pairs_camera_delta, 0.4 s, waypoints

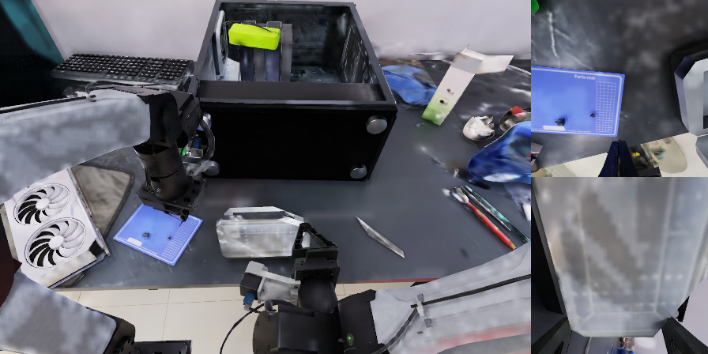R 67 120 523, -10 -60 80, 0 -80 -60, 80. L -156 72 562, 1 65 76, 96 21 -19, 4. Camera 564, 1 -63 -77

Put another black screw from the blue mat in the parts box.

R: position x=+0 y=+0 z=+0 rotation rx=+0.0 ry=+0.0 rz=-0.1 grip=-10 | L: position x=+136 y=-17 z=+1 rotation rx=-6.3 ry=-12.3 rz=-11.3 grip=-4
